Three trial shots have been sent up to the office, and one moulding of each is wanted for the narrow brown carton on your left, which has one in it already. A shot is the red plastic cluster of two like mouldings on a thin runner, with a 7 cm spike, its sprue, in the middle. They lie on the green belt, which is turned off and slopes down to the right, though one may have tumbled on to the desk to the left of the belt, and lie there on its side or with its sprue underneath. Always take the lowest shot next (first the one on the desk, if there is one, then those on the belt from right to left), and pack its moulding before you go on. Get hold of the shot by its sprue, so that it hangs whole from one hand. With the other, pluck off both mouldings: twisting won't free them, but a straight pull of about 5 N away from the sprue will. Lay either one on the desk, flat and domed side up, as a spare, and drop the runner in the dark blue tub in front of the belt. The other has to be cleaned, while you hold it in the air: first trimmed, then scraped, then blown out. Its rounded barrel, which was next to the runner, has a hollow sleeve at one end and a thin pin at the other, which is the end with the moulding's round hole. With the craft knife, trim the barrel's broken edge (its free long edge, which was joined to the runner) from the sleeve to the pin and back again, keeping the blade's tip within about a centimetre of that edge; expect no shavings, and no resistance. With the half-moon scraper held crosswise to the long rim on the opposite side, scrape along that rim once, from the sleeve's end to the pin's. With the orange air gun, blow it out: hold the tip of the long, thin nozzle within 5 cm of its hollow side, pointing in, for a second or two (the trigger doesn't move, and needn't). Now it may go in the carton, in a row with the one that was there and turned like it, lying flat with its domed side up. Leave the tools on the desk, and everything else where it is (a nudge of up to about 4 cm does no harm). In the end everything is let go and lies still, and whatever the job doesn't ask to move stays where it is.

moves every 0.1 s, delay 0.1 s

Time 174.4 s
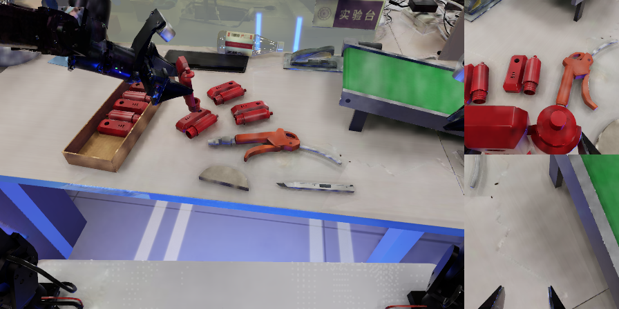C547 R595595353451580534557500582032 L474583377577554533539501408067

R437515495500484498500
R439515489500483498500
R440515484500483499500
R444516477500483499500
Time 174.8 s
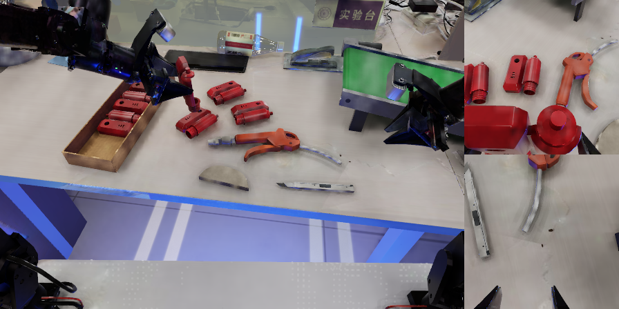C547 R565600349443580519532500595036 L474583377577554533539501408067

R447516474501484499500
R462513478501488498500
R475510484501491498500
R490506494501496498500
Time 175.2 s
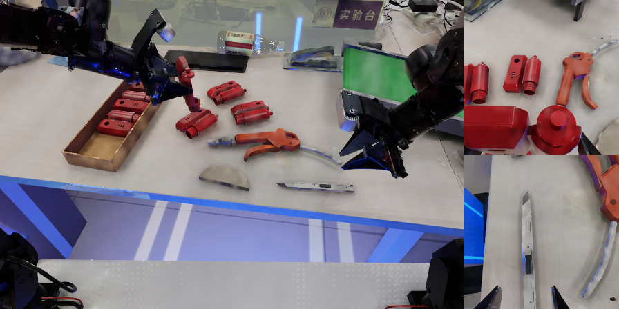C547 R546605339440580507512500599036 L474583377577554533539501408067

R498504500
R502502503
R502502503
R502502502
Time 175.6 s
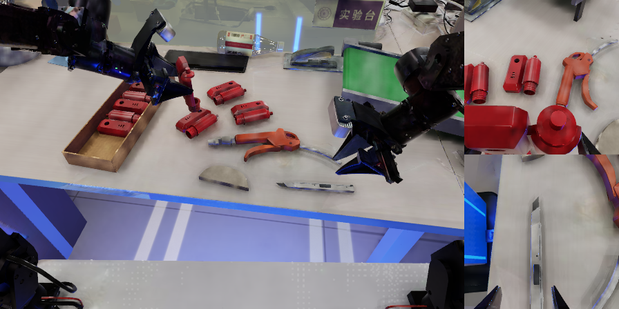C547 R544606338440580505509500600036 L474583377577554533539501408067

R502502502
R502502502
R501502501
hold
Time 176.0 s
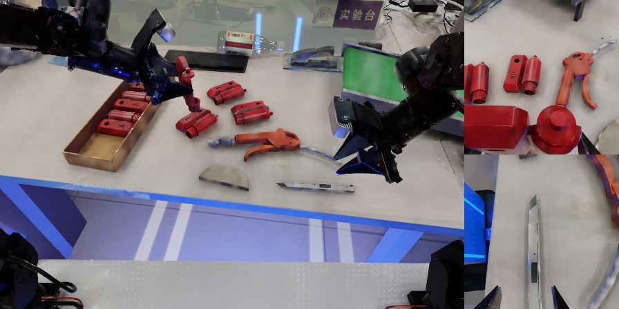C547 R545606338441581506509499600036 L474583377577554533539501408067

hold
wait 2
R495513501
R491527502
R487534503
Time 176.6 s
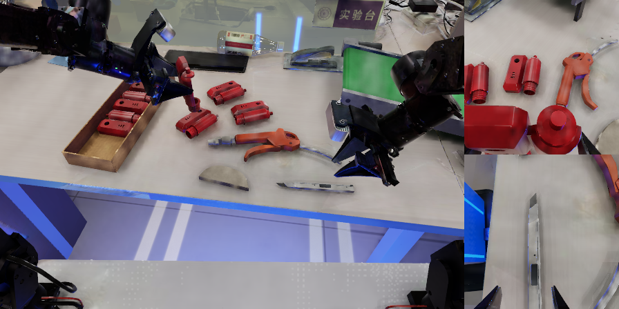C547 R544610338441581505509500600036 L474583377577554533539501408067

R486534506
R489526506
R492518506
R495508505
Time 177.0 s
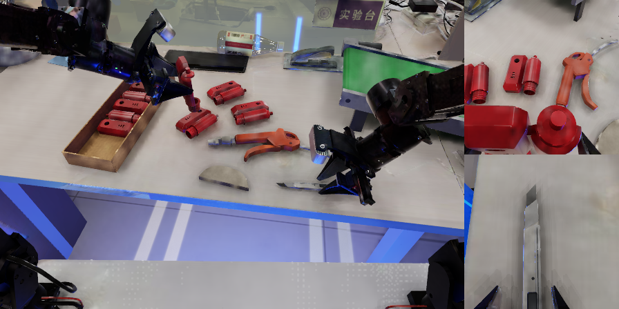C547 R540621338442581505509501600036 L474583377577554533539501408067

R498503503
R500502500501501500464
R501502500501500500464
R502502500500500499478
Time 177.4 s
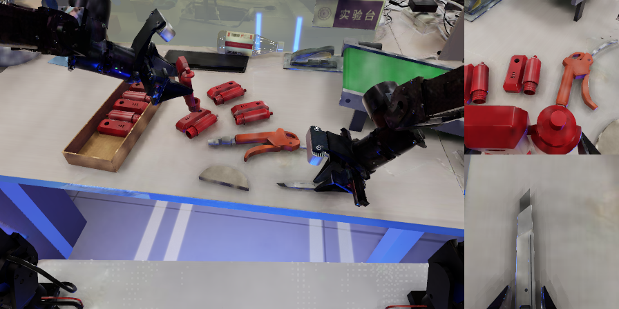C547 R538622339440580506510499600018 L474583377577554533539501408067

R502502501500500498487
R502502500500500498487
R502502501500500498487
R502501501
R502501500
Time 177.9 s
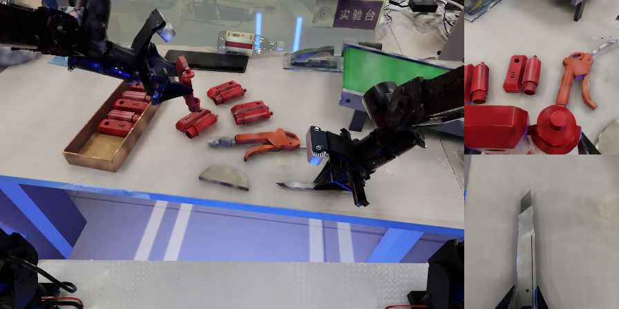C547 R538622339440580506510500600014 L474583377577554533539501408067

R502502500
R502501500
R502501500
R502501500
R502501500
R502501500
R501487501
R501473502
R486459518500498502490
R470453533500495505490
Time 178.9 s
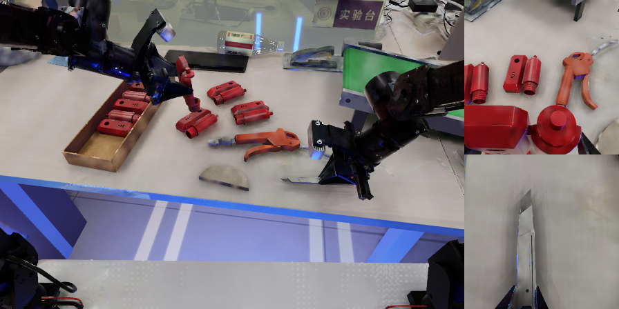C547 R540618342445583507510498599014 L474583377577554533539501408067

R458455544499494506490
R452459544498493506490
R446463540498493505490
R442464536498493505490
